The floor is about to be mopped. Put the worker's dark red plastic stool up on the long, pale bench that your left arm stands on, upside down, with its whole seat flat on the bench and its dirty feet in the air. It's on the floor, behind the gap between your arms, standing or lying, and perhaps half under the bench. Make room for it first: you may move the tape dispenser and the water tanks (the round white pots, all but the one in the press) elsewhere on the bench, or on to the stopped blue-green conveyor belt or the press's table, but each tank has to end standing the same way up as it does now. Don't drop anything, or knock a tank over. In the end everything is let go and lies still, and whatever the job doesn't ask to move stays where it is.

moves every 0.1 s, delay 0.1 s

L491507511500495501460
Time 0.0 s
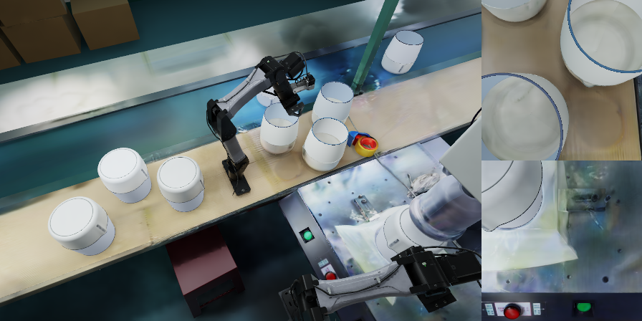C555 R616699294546587516538497408092 L547702457543588518535501407092

L483513521500491503460
L483513522501491503477
L481510524503490502500
L480510526504490501500
L475512530504488501500
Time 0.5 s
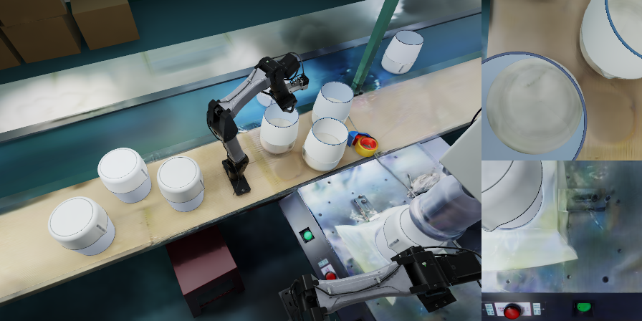C555 R616699294546587516538497408092 L540709464535592519547500412051

L473512532505487502500
L474511531506488502500
L476510530506489502500
L482505523506492501500
L485503519506494500500
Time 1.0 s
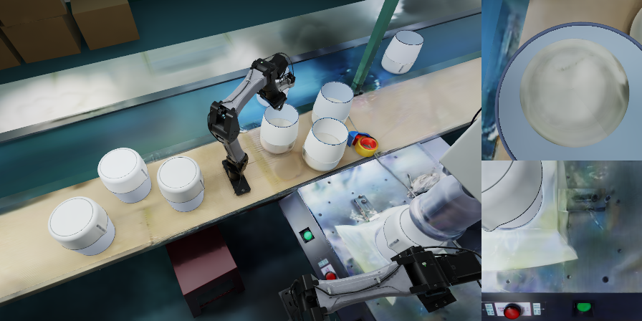C555 R616699294546587516538497408092 L529716475526593525563504422051

L487502517506495500500
L485503516505495500500
L487501515505495500500
L489500512505496500500
L492499510505497500500
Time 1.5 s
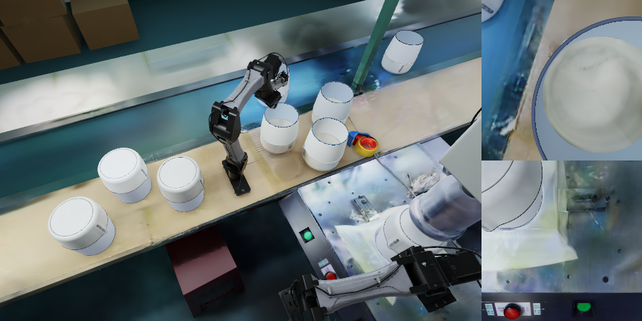C555 R616699294546587516538497408092 L525720480523593528568505427051

L492499509505497501500
L492498509505497501500
L492499509504497501500
L492499509504497500500
L493499507503498500500
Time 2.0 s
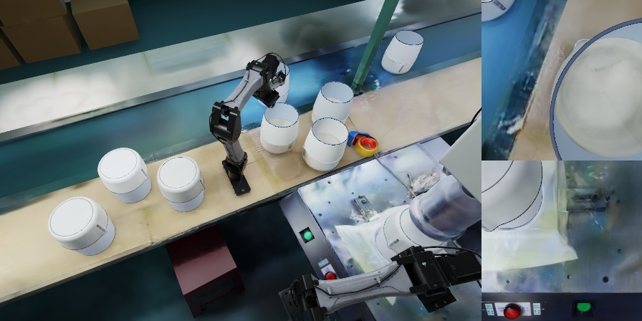C555 R616699294546587516538497408092 L522721482521593530571507430051

L496498505503499500500
L498497504503500500500
L498497503503500500500
L498497503503500500500
L498497503503500500500
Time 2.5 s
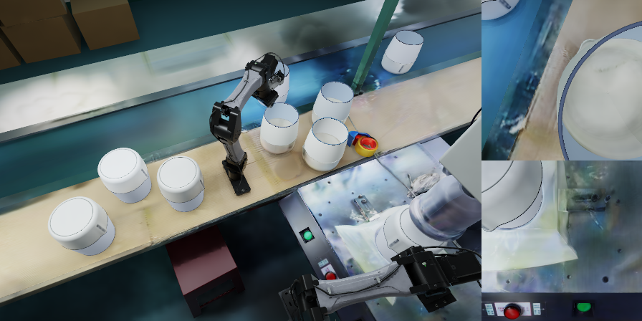C555 R616699294546587516538497408092 L522721483520593531571507430051

L498497502
L498497501
L499497500
L499498500
hold
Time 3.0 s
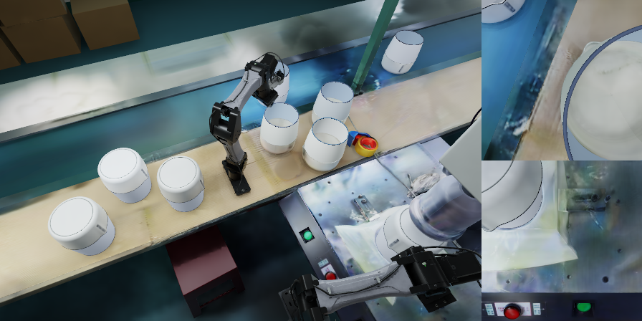C555 R616699294546587516538497408092 L521720483520592533571509430051

hold
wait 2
L505512504
L509522508500501500500
L510521508
L510519511
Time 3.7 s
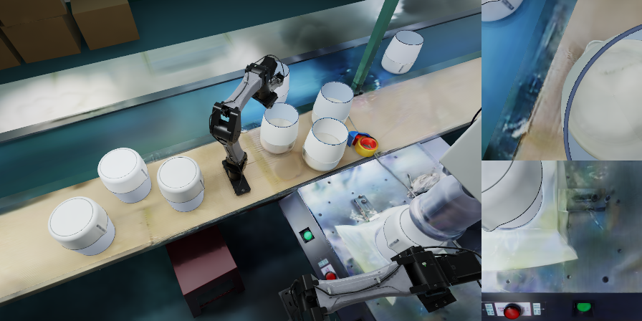C555 R616699294546587516538497408092 L521726484520593532571509430051

L512517512
L512520511
L510516508
L510514508
L509514507
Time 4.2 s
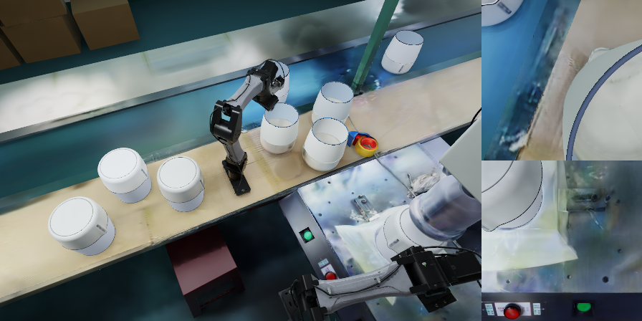C555 R616699294546587516538497408092 L523730487521592534571510430051

L509515506
L508516505
L508514505
L508514505
L508513504
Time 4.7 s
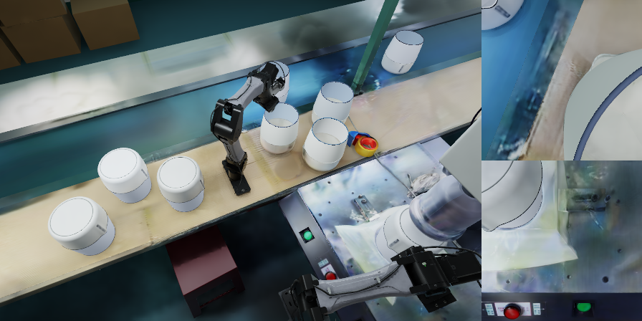C555 R616699294546587516538497408092 L524733489521591535571510430051

L507511503
L506509501
L505508501
L505508500
L505508500
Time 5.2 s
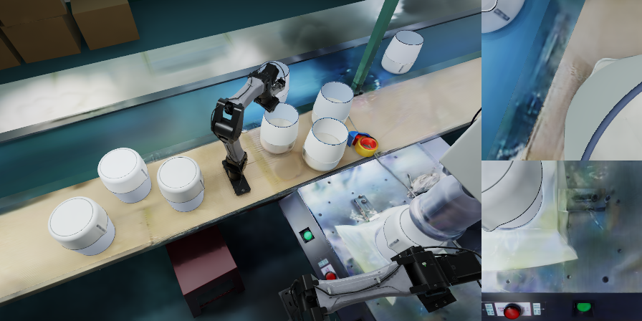C555 R616699294546587516538497408092 L525735490521591535571511430051

L504506500
L502504500
hold
hold
hold
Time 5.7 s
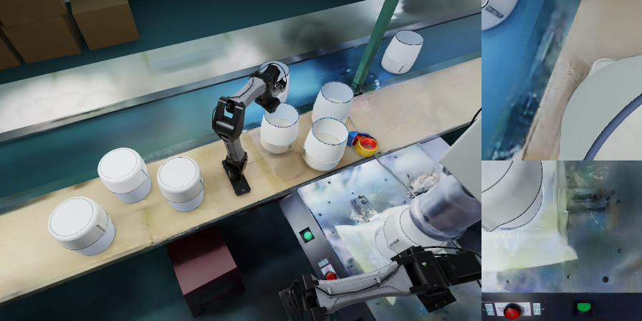C555 R616699294546587516538497408092 L526736490520592533571509430051

L500500499500501500460
L500500500500501500460
L500500500500501500469
L500500500500501500488
L499500500500500500495
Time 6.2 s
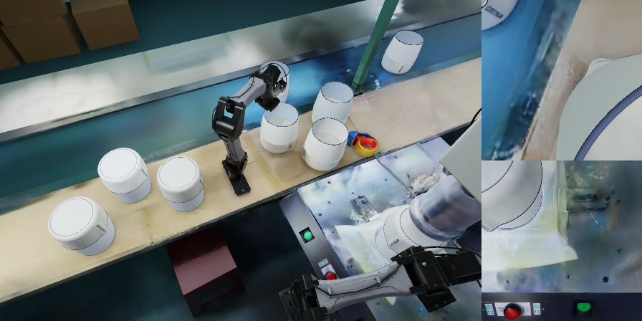C555 R616699294546587516538497408092 L526736490520592533571510430007

L500500500500500500495
L500500500500500500495
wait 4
L500489500
L500478500
L500464500
L500451499
L502455499502501498495
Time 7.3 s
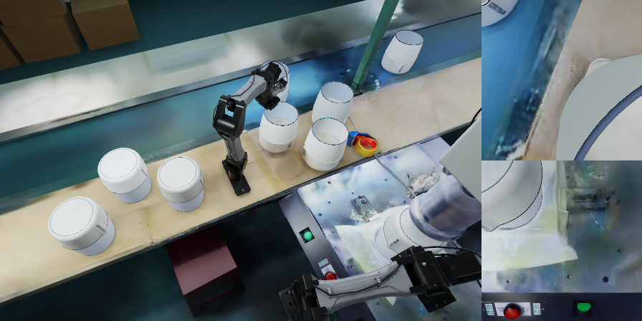C555 R616699294546587516538497408092 L525732490517593532571511430007

L502468497502501497495
L500483495
L500488494
L501486497
L503485499501501497495
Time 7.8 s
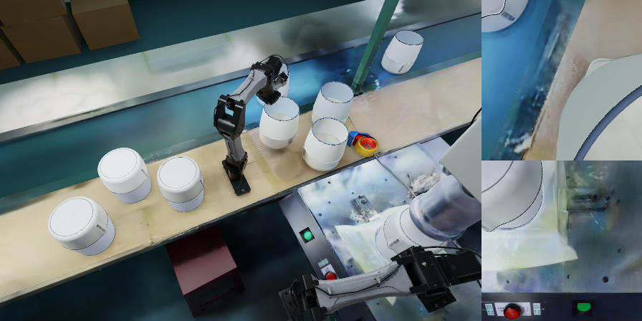C555 R616699294546587516538497408092 L525728490517593532571511430007

L503485500502501497495
L504488501502501497495
L503493500501501497495
L503497498
L502497498
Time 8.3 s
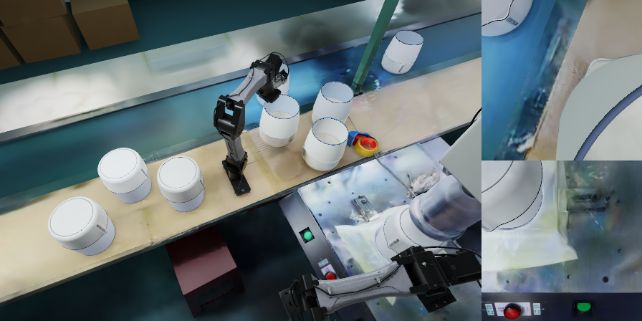C555 R616699294546587516538497408092 L526725490518593533570511430007

L502497499
L502497499
L501497500
L500497500
L500498500
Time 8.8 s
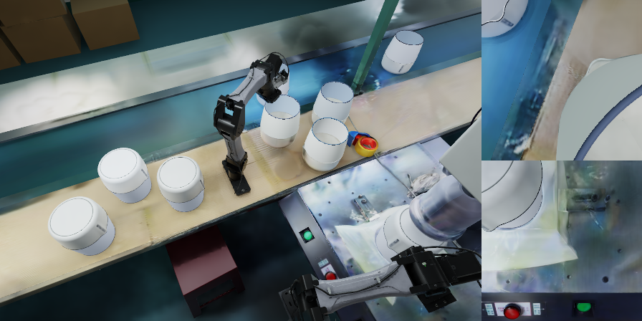C555 R616699294546587516538497408092 L526725490520593532570510429007

L499498500
hold
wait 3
L489498510500495500495
L478497519500491500495
L468496527500488500495
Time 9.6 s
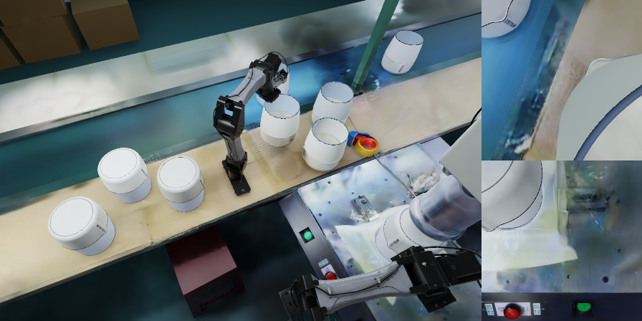C555 R616699294546587516538497408092 L524723490520592534572509431007

L466498530499487501495
L470503527497489501495
L471508526495490501495
L470509526494490501495
L468508527495490501495
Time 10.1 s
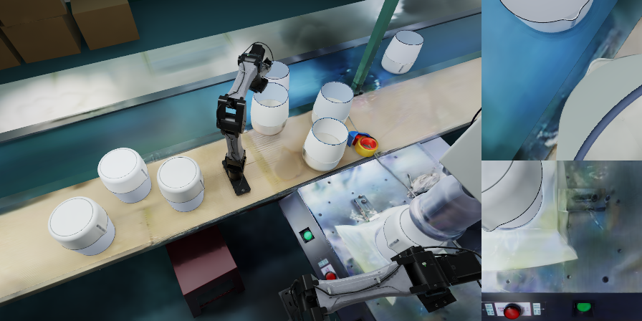C555 R616699294546587516538497408092 L508719502513591540585510448007

L479508519496493501495
L479509518496493501495
L476510520495492501495
L469510526495490501495
L474511522496492501495
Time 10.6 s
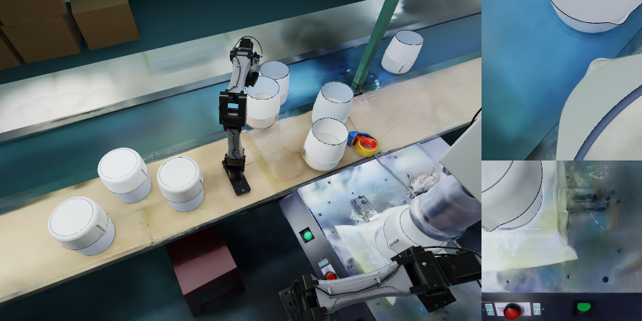C555 R616699294546587516538497408092 L497718510508591540591510460007

L474512520496492501495
L473512520496491501495
L468512526496489501495
L474513521496491501495
L473515520496490501495
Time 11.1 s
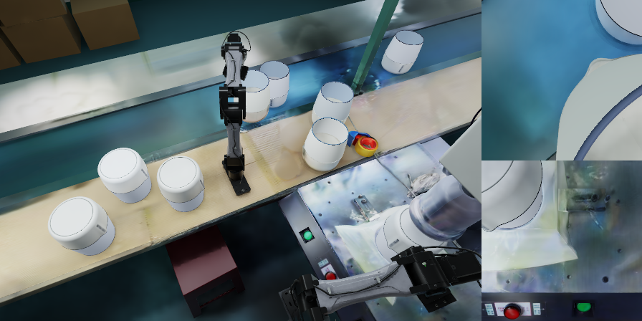C555 R616699294546587516538497408092 L485718518503591541595510472007

L471516521495489501495
L464516526496486501495
L470516521496488501495
L469518520496487501495
L469518522496486501495
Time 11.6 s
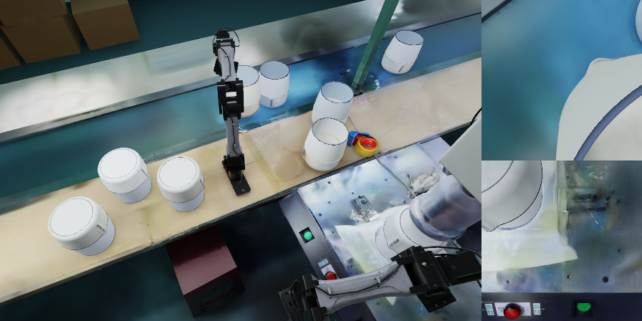C555 R616699294546587516538497408092 L474719524499591541598509483007

L464519527496484501495
L459525528496483501495
L457529525495482501495
L467527518495485501495
L474530516496488502495
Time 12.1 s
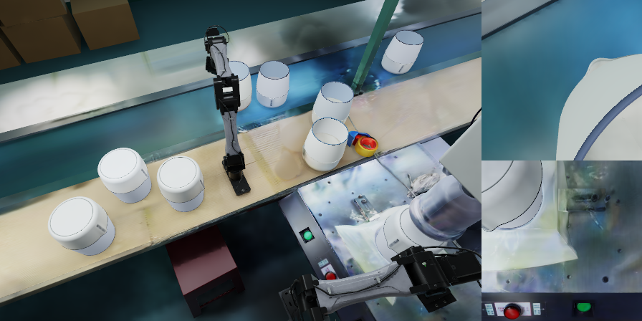C555 R616699294546587516538497408092 L461723534493591540600508498007

L480531513497490502495
L484528512498492502495
L485533513498493502495
L486538511497493502495
L488541509496494502495
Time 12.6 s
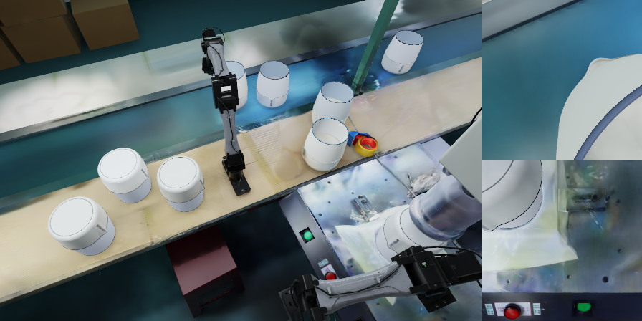C555 R616699294546587516538497408092 L458726536491591540600508503007

L489537508496494502495
L490533509497495502495
L490531509498495502495
L490533508498495502495
L491534506497495502495
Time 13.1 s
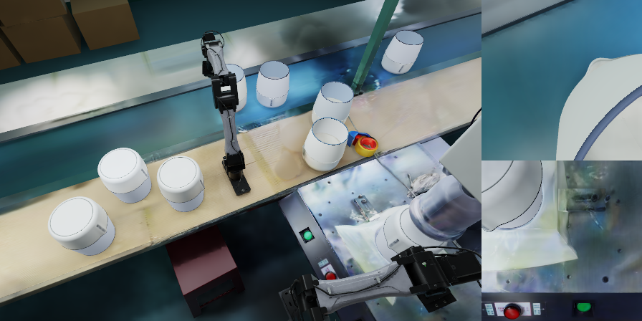C555 R616699294546587516538497408092 L458731537491592539600508504007

L491532505497495502495
L492527505498496502495
L492524506498496502495
L492521505498496502495
L492520504498496502495
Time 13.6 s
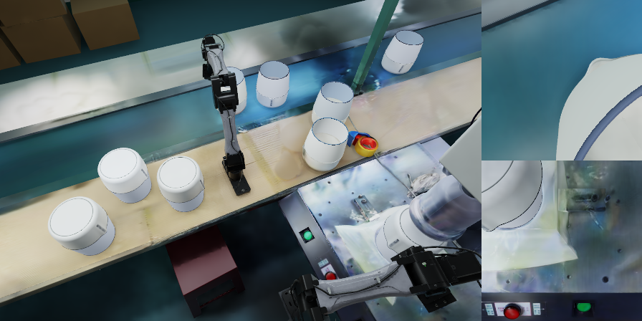C555 R616699294546587516538497408092 L457734537491592538600508504007

L492520504498496502495
L492520504498496502495
L493518503498496502495
L495515502498497502495
L497509501
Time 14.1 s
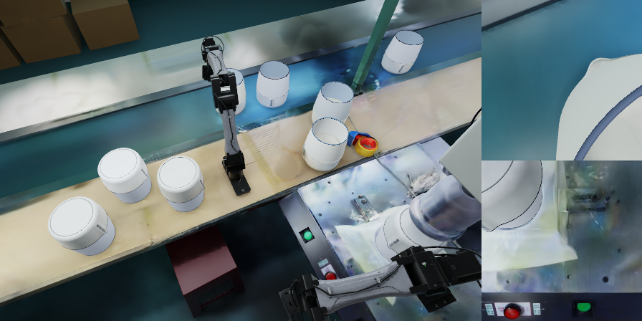C555 R616699294546587516538497408092 L456738537489592537599509507007

L498505500
L499505500
R491510508499499503500 L499505501499500500540
R482519515497499505500 L500505501499500500540
R483517513498499505500 L500505499498500500531
